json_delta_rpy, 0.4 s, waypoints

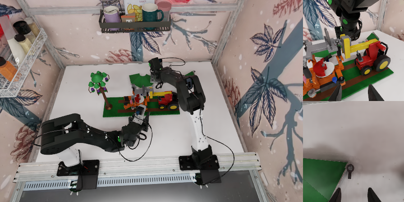R 536 -133 66, 60 -8 -79, -11 -99 1, 37. L 231 -38 154, 89 -42 -16, -43 -90 -1, 37. Camera -193 -48 893, 55 -3 -83, -4 -100 0

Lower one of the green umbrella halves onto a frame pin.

{"right": {"position": {"x": 17.7, "y": 3.2, "z": 12.7}, "rotation": {"roll": 2.1, "pitch": -5.1, "yaw": -3.5}}, "left": {"position": {"x": 0.3, "y": 0.2, "z": 1.0}, "rotation": {"roll": -0.1, "pitch": 0.2, "yaw": 0.0}}}
